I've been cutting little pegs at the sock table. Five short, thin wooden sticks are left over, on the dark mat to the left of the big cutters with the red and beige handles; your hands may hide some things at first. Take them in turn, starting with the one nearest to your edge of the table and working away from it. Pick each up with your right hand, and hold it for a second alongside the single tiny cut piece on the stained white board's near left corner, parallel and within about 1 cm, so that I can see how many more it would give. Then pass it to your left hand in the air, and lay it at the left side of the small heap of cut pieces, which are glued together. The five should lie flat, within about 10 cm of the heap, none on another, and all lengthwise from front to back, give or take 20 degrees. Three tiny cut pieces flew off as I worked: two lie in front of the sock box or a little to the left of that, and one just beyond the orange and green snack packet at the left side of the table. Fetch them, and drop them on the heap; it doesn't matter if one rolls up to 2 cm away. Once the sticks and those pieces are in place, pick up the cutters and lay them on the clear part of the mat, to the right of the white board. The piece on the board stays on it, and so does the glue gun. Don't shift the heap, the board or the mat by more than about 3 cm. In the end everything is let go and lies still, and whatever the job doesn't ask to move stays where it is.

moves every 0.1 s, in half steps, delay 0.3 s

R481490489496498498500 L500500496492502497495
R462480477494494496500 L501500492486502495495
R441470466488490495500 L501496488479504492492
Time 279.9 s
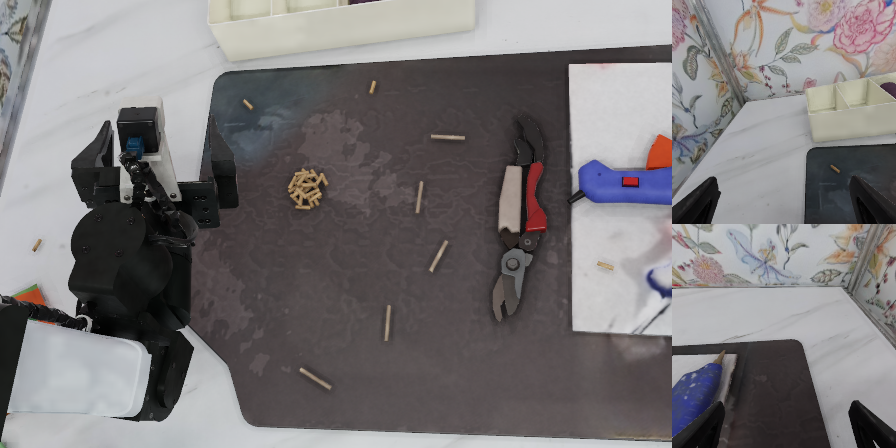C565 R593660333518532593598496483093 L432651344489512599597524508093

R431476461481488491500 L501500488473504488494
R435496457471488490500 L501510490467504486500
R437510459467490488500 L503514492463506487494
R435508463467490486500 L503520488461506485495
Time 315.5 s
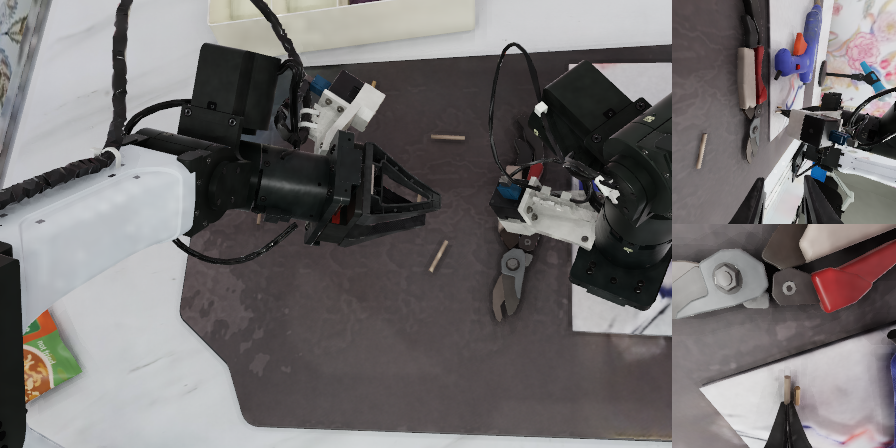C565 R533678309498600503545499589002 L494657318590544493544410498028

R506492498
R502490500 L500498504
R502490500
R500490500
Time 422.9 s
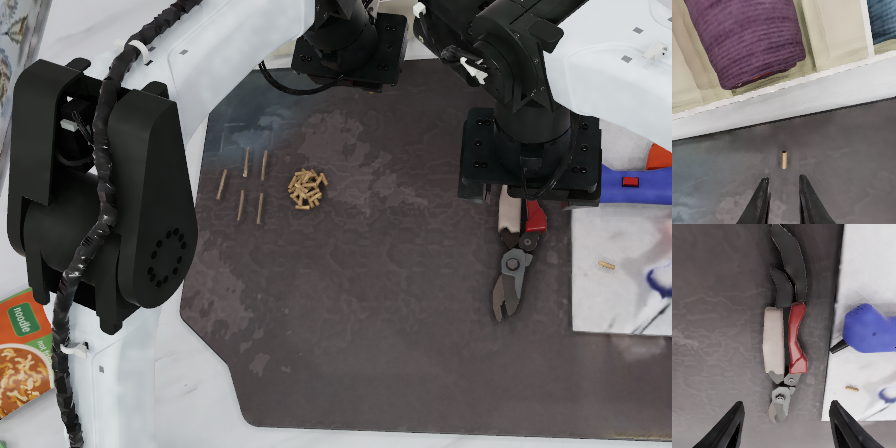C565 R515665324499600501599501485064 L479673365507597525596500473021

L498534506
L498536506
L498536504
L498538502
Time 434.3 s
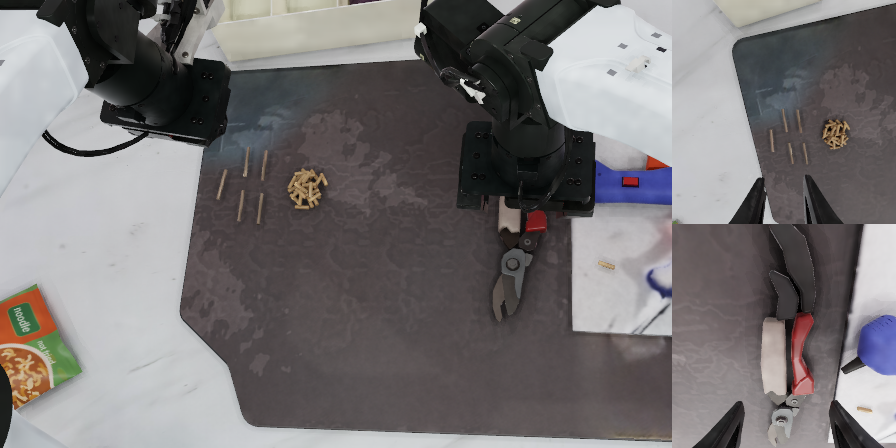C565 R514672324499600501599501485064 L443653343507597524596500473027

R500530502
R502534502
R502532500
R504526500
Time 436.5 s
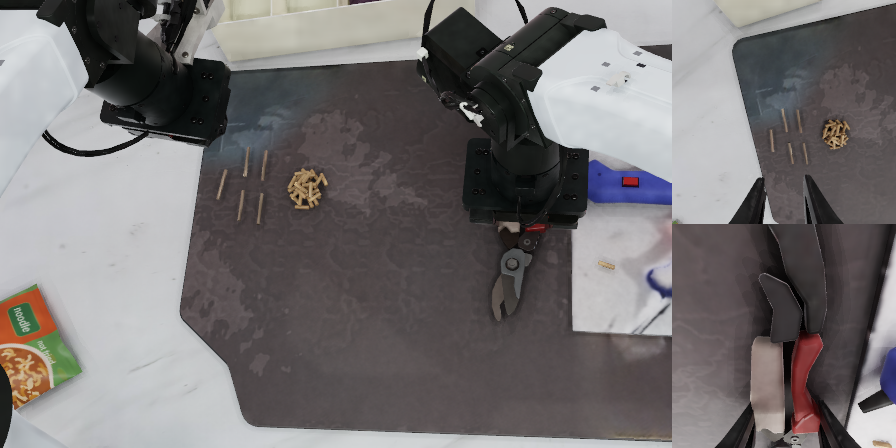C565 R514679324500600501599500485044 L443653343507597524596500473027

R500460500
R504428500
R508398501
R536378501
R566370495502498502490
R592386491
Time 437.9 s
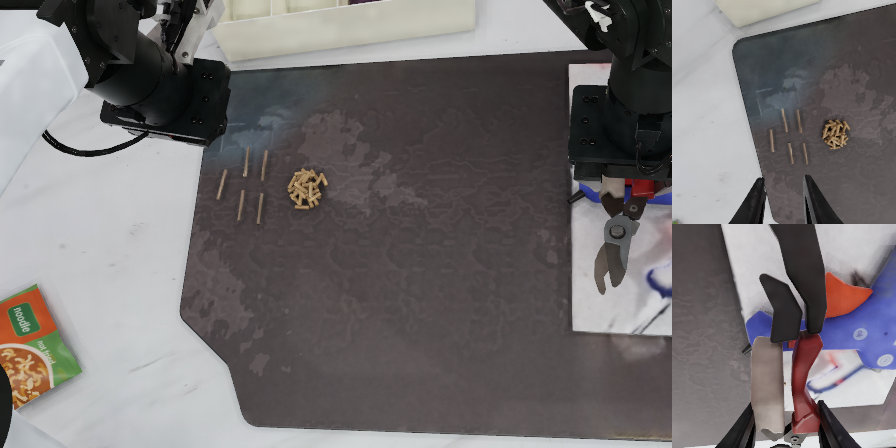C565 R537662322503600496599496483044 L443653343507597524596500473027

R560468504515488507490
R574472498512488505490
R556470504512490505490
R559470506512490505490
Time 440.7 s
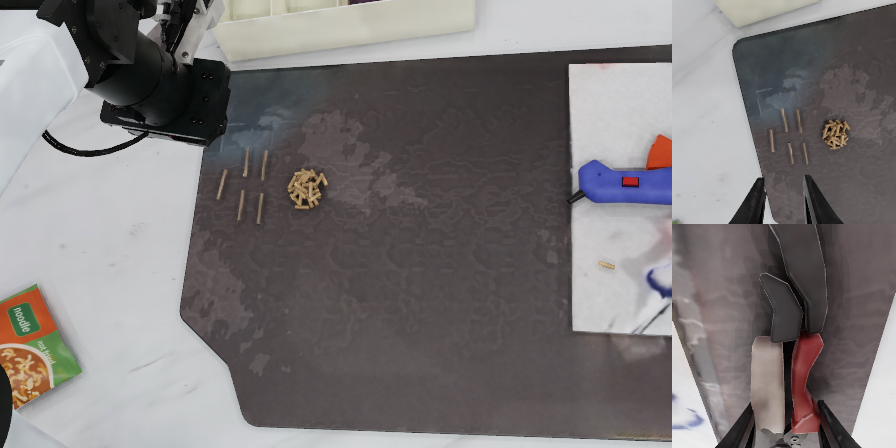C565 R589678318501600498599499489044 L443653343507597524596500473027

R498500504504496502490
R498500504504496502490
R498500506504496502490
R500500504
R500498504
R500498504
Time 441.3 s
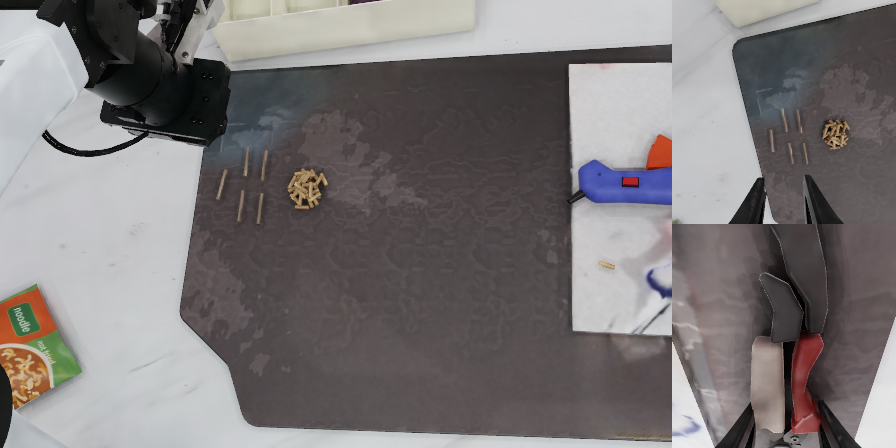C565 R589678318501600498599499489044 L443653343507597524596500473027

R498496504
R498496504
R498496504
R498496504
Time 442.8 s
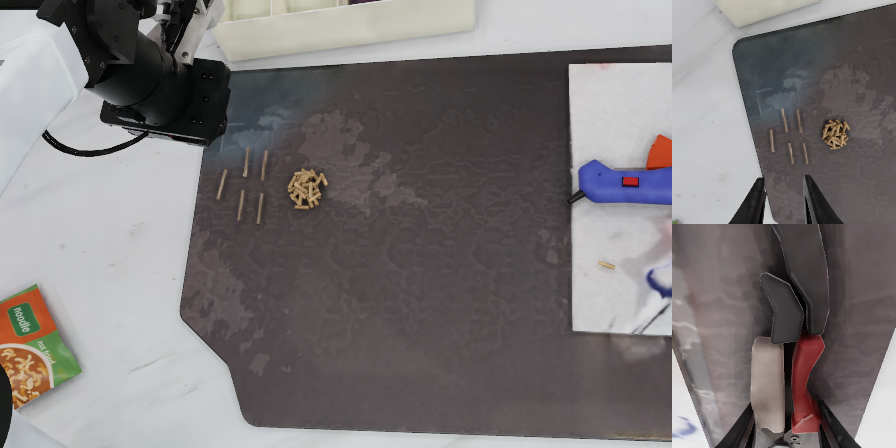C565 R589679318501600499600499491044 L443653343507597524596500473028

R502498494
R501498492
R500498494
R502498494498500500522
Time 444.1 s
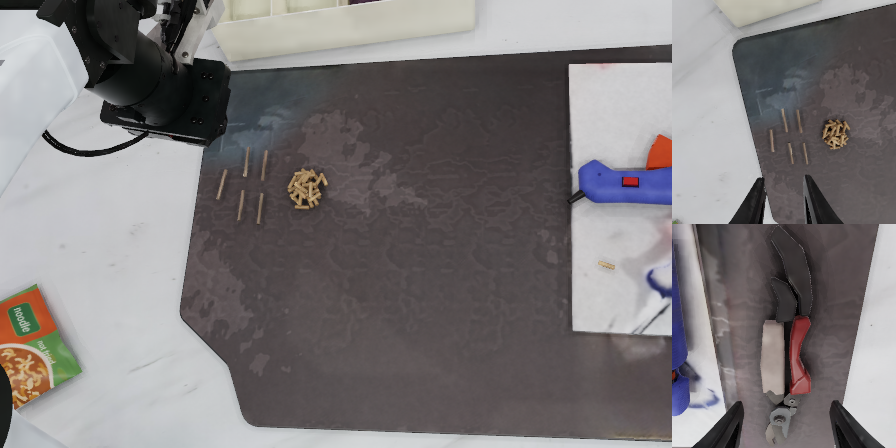C565 R589668320501600504600500491065 L443653343507597524596500473028

R498464476486500501500
R498486478488500501500
R499502484490500501500
R499504490492500501500
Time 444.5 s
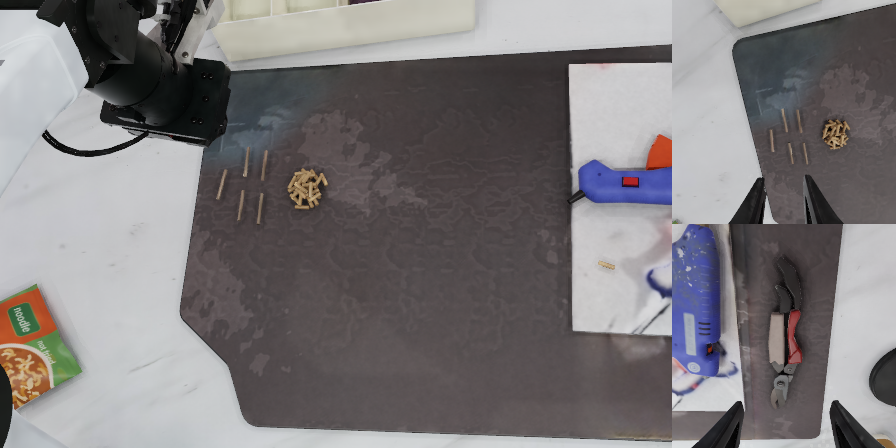C565 R589654321501600505600500491065 L443653343507597524596500473028

R500504496
R502504496
hold
R502504502
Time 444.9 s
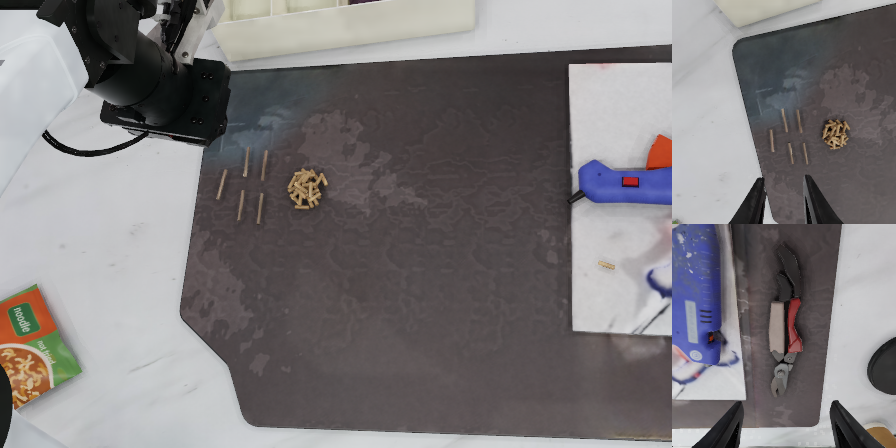C565 R589653319500600502600500491065 L443653343507597524596500473028

R502506502
R502506502
R500508500
R500508500
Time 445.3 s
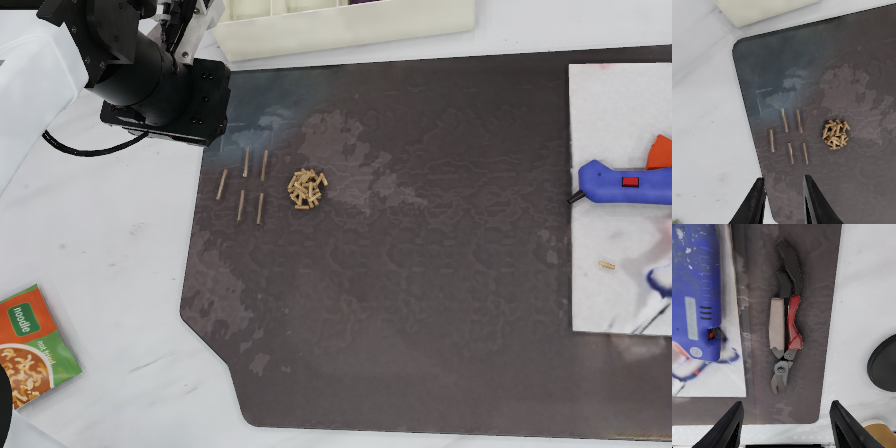C565 R589652319500600502600500491065 L443653343507597524596500473028

R500504500
hold
hold
hold
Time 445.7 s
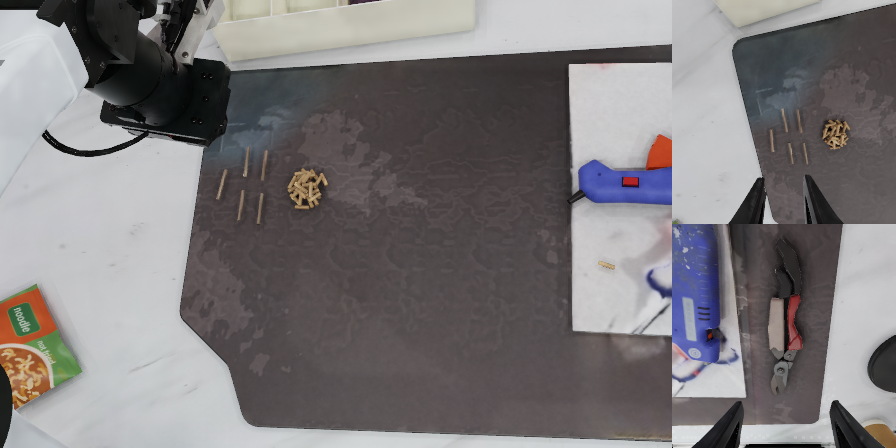C565 R589653318500600501600500491065 L443653343507597524596500473028

hold
hold
hold
hold
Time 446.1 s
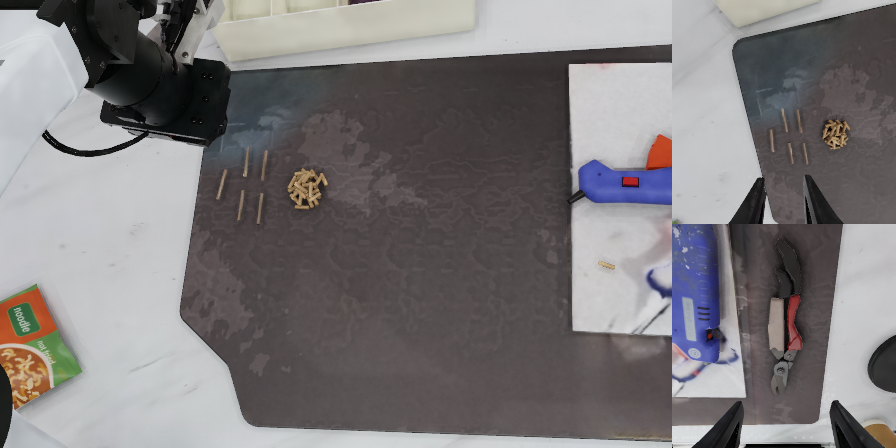C565 R589653318500600500600500491065 L443653343507597524596500473028

hold
hold
hold
hold
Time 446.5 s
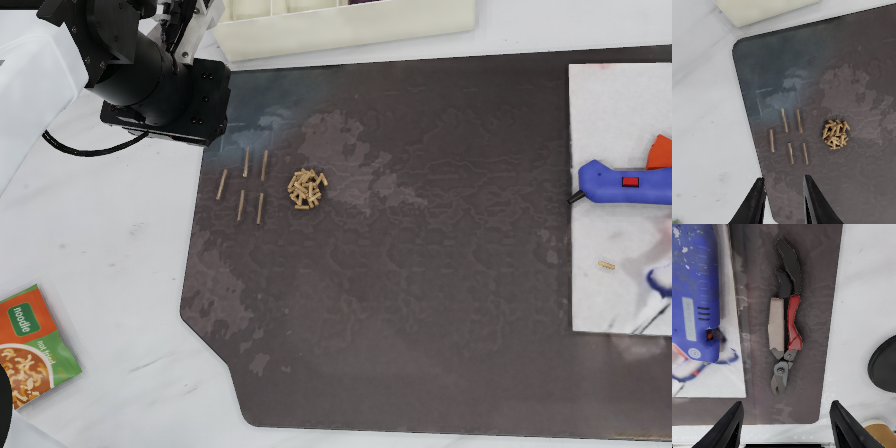C565 R589653318500600500600500491065 L443653343507597524596500473028

hold
hold
hold
hold
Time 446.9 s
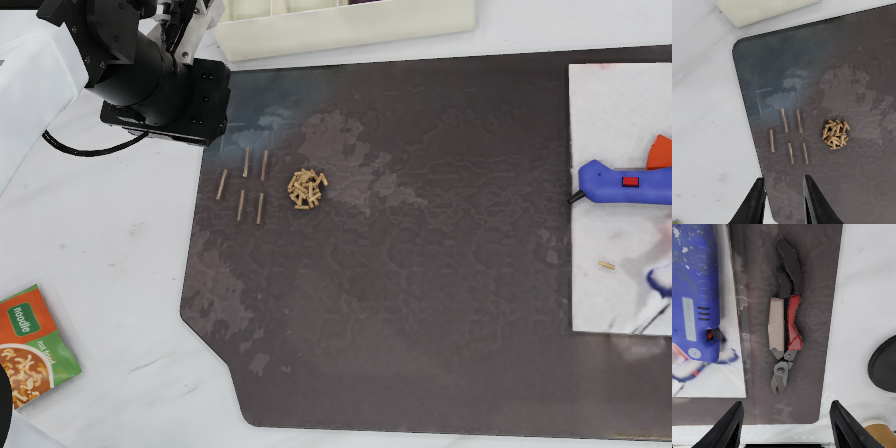C565 R589653318500600500600500491065 L443653343507597524596500473028

done
